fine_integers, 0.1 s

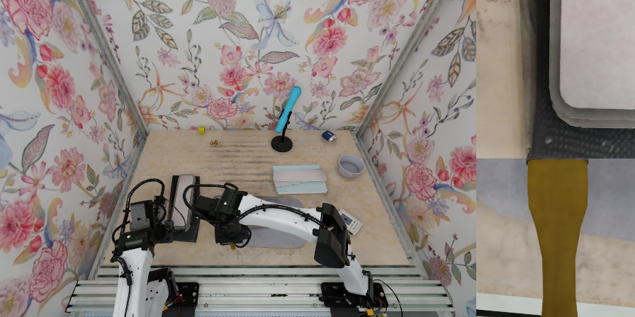R 143 92 110, 0 -1 -100, 13 -99 1, 17. L 186 330 98, 49 2 -87, 3 -100 -1, 39. Camera -124 67 863, 64 1 -77, 0 -100 -1
14335,9219,11021,31289,2009,27,1690,18633,33043,9832,-30228,-464,-7983,3859

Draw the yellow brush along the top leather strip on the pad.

14306,9096,10869,31266,1903,-2,1236,18625,33063,9824,-30234,-434,-7994,3818
